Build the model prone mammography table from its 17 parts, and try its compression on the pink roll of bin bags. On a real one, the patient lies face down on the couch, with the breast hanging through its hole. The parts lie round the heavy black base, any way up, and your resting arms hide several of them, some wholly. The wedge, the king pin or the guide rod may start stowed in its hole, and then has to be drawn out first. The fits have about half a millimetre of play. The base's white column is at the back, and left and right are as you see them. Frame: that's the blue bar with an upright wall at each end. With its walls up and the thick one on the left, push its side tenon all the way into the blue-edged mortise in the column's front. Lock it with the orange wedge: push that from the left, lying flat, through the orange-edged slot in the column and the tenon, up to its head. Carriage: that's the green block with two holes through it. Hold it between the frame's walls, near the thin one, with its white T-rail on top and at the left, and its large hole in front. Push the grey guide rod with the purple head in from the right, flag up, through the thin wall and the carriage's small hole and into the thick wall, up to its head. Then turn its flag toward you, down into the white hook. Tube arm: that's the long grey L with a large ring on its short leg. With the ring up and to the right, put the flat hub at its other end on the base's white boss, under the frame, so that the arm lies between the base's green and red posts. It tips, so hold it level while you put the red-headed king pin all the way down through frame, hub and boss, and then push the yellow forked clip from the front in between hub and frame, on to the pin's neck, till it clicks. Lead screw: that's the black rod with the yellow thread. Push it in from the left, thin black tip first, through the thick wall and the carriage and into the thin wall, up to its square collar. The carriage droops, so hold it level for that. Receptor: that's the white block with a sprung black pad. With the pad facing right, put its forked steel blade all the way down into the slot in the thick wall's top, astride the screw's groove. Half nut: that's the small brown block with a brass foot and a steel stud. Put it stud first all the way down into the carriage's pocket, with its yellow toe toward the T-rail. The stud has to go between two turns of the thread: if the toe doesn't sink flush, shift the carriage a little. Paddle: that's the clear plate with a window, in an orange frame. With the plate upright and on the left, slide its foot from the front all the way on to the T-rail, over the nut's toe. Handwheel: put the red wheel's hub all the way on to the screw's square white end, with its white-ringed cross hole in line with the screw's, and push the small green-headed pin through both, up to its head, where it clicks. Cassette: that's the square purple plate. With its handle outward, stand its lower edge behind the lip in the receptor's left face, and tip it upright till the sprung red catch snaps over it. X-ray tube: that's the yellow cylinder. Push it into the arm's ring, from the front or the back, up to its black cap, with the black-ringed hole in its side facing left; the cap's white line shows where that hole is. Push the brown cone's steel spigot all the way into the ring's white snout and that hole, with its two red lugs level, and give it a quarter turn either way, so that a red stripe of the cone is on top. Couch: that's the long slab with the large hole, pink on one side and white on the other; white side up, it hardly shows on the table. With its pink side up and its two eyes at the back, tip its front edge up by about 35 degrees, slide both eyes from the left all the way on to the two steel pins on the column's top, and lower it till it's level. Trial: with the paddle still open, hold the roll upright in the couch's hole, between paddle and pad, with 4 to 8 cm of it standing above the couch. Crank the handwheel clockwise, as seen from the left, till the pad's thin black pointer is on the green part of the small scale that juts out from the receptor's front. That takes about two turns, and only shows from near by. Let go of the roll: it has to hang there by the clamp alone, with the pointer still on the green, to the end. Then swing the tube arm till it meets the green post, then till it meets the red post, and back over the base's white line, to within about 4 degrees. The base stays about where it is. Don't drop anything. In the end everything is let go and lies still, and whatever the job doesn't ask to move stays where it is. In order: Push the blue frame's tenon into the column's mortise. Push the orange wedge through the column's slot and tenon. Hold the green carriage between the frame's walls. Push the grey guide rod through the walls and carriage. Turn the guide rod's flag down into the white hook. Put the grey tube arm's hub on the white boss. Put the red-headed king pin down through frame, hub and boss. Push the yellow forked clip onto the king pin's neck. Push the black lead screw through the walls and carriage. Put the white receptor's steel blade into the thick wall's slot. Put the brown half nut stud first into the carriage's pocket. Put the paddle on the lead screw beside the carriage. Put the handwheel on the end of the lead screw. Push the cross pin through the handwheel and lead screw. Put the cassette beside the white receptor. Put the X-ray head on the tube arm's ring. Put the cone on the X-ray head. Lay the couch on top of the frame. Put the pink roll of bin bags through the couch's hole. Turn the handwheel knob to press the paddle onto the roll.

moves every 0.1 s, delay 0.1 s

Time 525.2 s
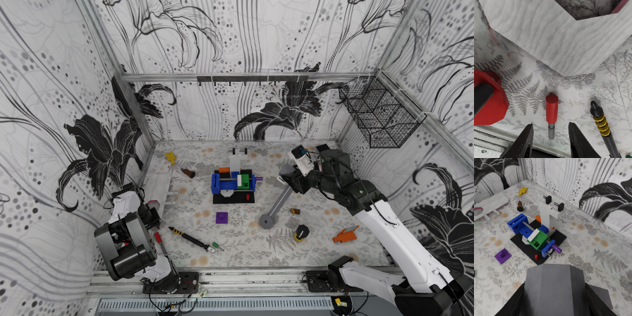C549 R544641361446554564576498565057 L410706332505599491582501558035

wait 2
R500502500
R500502500
R500502500
R500502500
R500502500
R501502500
R501502500 L500509500
R500502500 L501516500500501501500
R500502500 L501519500
